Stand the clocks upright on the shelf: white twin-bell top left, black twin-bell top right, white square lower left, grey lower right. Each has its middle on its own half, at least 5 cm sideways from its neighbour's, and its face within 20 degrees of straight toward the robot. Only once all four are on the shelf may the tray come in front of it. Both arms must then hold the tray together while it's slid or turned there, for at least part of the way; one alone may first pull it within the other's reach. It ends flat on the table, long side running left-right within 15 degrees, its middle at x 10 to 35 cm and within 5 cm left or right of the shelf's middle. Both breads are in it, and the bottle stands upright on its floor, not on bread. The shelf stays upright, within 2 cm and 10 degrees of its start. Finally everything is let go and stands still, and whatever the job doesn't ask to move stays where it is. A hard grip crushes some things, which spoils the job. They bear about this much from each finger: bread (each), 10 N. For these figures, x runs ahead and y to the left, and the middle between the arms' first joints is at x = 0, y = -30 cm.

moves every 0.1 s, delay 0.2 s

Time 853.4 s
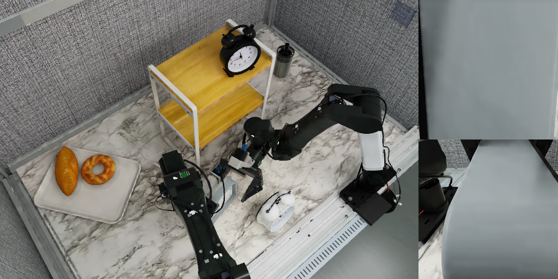C558 R510736354443515420420512559086 L494731339524595517577492436045

R492497504501503502460
R494497503501503501460
R495497503501502501460
R498499501501501501460
R499499501500500501460
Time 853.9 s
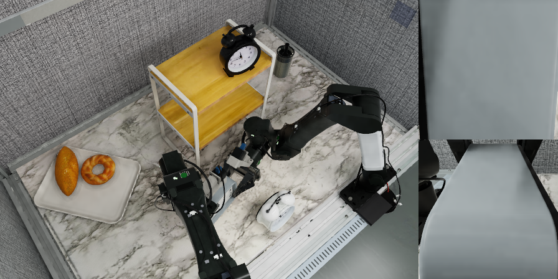C558 R508736355440515421422510561046 L494731339524595517576492436045

R499499501500500501460
R499499501500500501460
L499501501500499500540
L499501500500499500540
L500501500500500500537
